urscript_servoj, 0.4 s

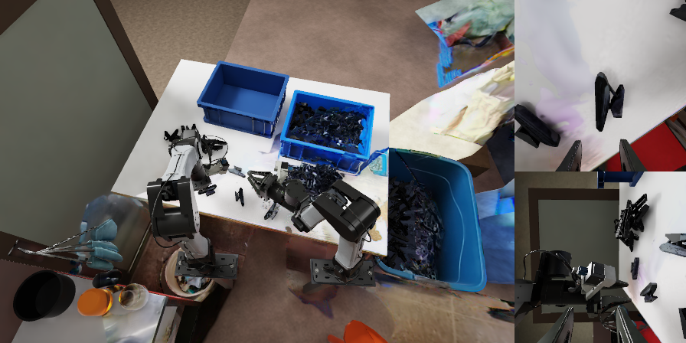R joints 43 106 25 80 -14 90, 280 93 129, 54 84 -2, -3 -1 -100, 39. L joints 9 94 63 -60 -1 69, 270 276 59, -2 0 -100, -86 -50 2, 36. Camera -133 43 959, 46 3 -89, 5 -100 -1
servoj([0.7579, 1.8457, 0.4294, 1.3928, -0.2372, 1.5781]) # right
rq_move(147) # right
servoj([0.1647, 1.6400, 1.0933, -1.0448, -0.0094, 1.2067]) # left
rq_move(156) # left

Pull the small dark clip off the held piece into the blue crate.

rq_move(150) # right
servoj([0.1878, 1.6232, 1.0566, -1.0245, -0.0091, 1.2413]) # left
rq_move(155) # left
